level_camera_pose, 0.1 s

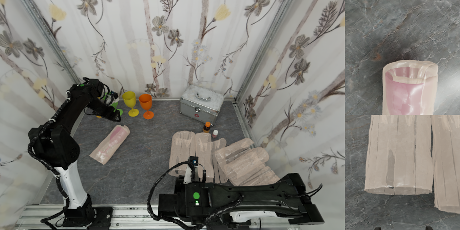R 61 609 168, 0 74 67, 99 8 -9, 36. L -331 630 491, 20 96 18, 91 -12 -40, 93. Camera 797, 0 78 63, 100 0 0
R515652292500574567599508491036 L417657373520596518591488460093

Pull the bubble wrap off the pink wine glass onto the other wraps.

L412663361519598496589481458094
